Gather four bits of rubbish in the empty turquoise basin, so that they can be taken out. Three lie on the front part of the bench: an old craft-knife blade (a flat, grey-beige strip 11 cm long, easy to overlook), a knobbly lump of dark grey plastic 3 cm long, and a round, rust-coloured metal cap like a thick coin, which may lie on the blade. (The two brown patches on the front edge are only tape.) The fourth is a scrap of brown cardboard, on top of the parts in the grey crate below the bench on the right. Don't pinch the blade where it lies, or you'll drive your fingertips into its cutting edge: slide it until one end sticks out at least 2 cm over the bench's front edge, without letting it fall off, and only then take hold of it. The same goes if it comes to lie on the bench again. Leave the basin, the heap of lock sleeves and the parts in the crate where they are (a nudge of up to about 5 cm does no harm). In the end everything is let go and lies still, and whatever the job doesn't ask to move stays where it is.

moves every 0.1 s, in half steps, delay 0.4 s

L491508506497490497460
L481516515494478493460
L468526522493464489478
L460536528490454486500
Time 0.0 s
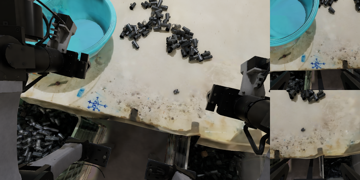C571 R565602281513589545597499474092 L452601310511588547597501475092

L456538531492448483500
L455536534492446483500
L452534532494444485500
L450534531494444485500
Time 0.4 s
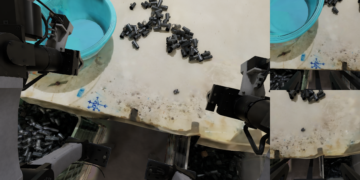C571 R565602281513589545597499474092 L449603311510589545599497485052

L447536527494444485500
L446538525494442485500
L446540523495442487500
L447540521495442487500
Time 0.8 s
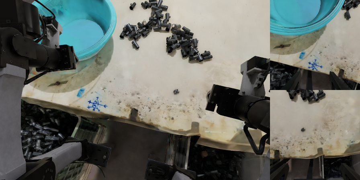C571 R565602281513589545597499474092 L443609315506591542599489510051

L445540518497442486500
L442540516497442486500
L441542512495442489500
L443542512495442489500
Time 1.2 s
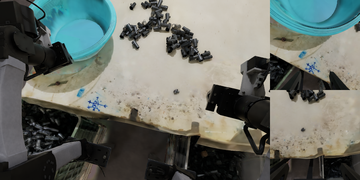C571 R565602281513589545597499474092 L435615318501592539591483537051

L442544508495442489500
L442544506495442489500
L441544502495442489500
L442544500495442489500
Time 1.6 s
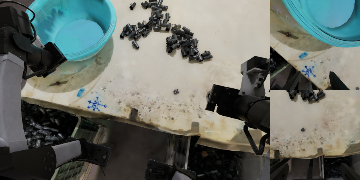C571 R565602281513589545597499474092 L427621319498593536577479561051

L441546496495442489500
L441546494496442491500
L442548491496442491500
L444548489496442491500
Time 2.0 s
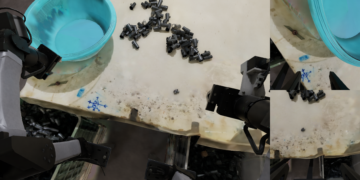C571 R565602281513589545597499474092 L419627320495595532556476580051

L443550487496442491500
L443554485496442491500
L445564485491442490500
L447574484489442490500
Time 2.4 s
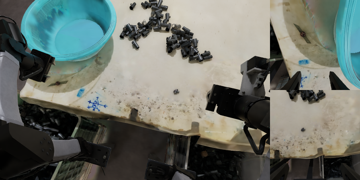C571 R565602281513589545597499474092 L411634319492596528531476592051

L456586490487450489500
L467594492485460489500
L474582496486470493500
L484574500486480495500
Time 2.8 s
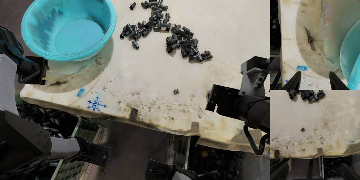C571 R565602281513589545597499474092 L403642317491597523503477597051

L490562502487488497500
L494556501487494497500
L500550498487496497500
L499538496487496499500
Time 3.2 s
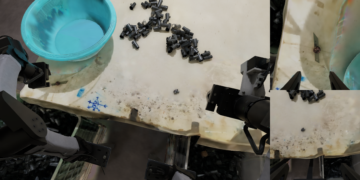C571 R565602281513589545597499474092 L399655317494599515485484597051

L499530496489496498500
L501528498489498498500
L502526500489498498500
L503522503489498498500
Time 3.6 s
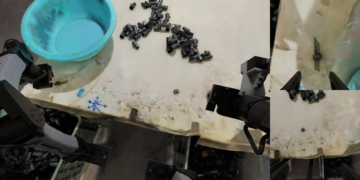C571 R565602281513589545597499474092 L398663318496599511481488598051

L503518505489500498500
L500514510492500500500
L500510508492500500500
L499506504494500501500
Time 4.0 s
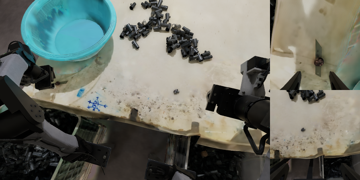C571 R565602281513589545597499474092 L398667318497600508480491598051

L500502502494500501500
hold
hold
L498506507494498501500
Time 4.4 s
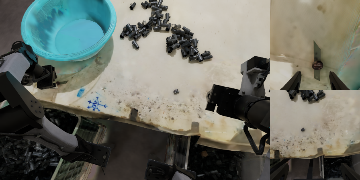C571 R565602281513589545597499474092 L398669319498600506481493598051

L497512511492498500500
L499512504491498498500
L501516496491500498500
L503516489491500496500
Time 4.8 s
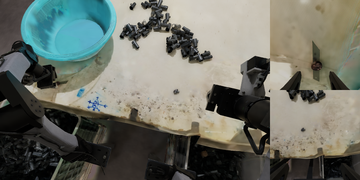C571 R565602281513589545597499474092 L398669320498600506481493598051

L504518491489500497500
L502516491491500496500
L504512491491500498500
L505510488491500498500
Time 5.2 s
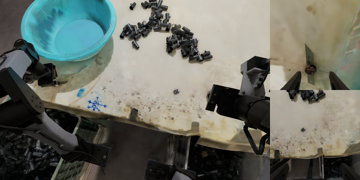C571 R565602281513589545597499474092 L397671323498600506480494598051

L505512486491500496500
L505516486491500496500
L505512488491500496500
L505510486491500498500
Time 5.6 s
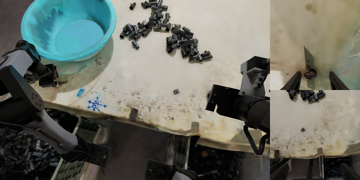C571 R565602281513589545597499474092 L397674323499600504480496598051

L505510486491500498500
L507510486491500498500
L507510486491500498500
L507510486491500498500
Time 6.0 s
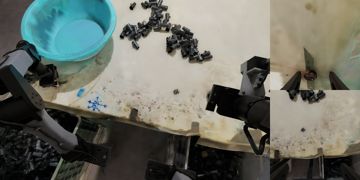C571 R565602281513589545597499474092 L397674323499600503480497598051

L505510486493500496500
L505510486493498496500
L507510486493498496500
L505510486495500497500
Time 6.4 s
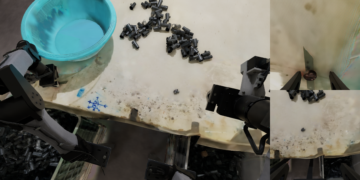C571 R565602281513589545597499474092 L397674323499600503481497598051

L505510486495500497500
L505510486495500497500
L505510486495500497500
L506504482
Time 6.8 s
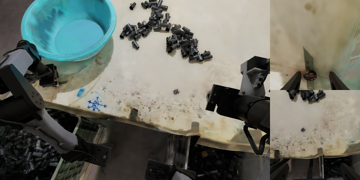C571 R565602281513589545597499474092 L397674323499600502480498598051

L505498476498500499500
L506500476
L508500475
L508504482497500497500
L504508485
L504508485
L504508485
L504508485
L504508485
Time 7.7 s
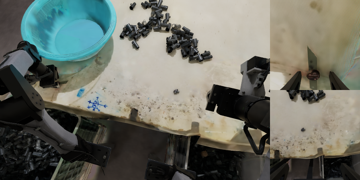C571 R565602281513589545597499474092 L398674322499600501480499598051

L504508485
L504508485
L504508485
L504508485
L504508485
L504508485
L504508485
L504508485
L504508485
L505504480
L505502476
L505504476
L503506479
L502506481
L502506481
L502506483498502499495
L502506483498502499495
L502506483498502499490
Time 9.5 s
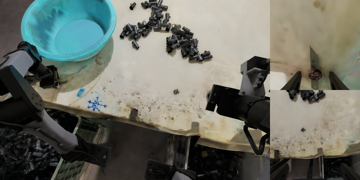C571 R565602281513589545597499474092 L398674321499600501480499598051

L501506485500502498490
L501506487500502498490
L501506487500502498490
L501506487500502498490
L500506490500502498490
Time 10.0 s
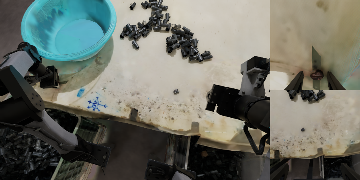C571 R565602281513589545597499474092 L398675320499600500480500598041

L499502488500502498490
L500502490500502498492
L500502490500502498494
L500502490500502498495
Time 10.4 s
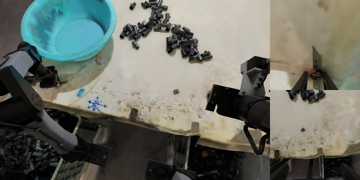C571 R565602281513589545597499474092 L398675320499600500480500598026

L500502490500502498495
L500484490504502501505
L499468488507500504500
L496440483514500507500
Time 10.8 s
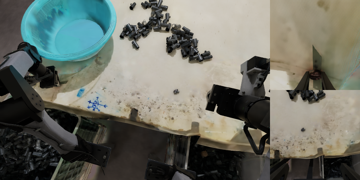C571 R565602281513589545597499474092 L398675320499600500480500598022

L493414479519498510500
L483374480529496516500
L474336486538494522500
L478360495534496521500
L485360497534498521500
L492362500531500519500
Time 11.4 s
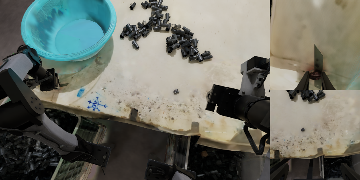C571 R565602281513589545597499474092 L399672315500600499479501598022

L491340504536502522500
L486356510534502521500
L483342516539502524500
L487358514534502521500
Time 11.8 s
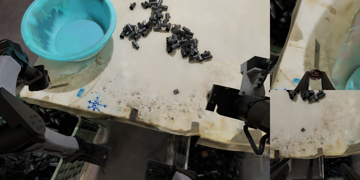C571 R565602281513589545597499474092 L398656313493599510476488596022

L489360513534502521500
L491382513529504520500
L492406508527504516500
L494426508522502513500
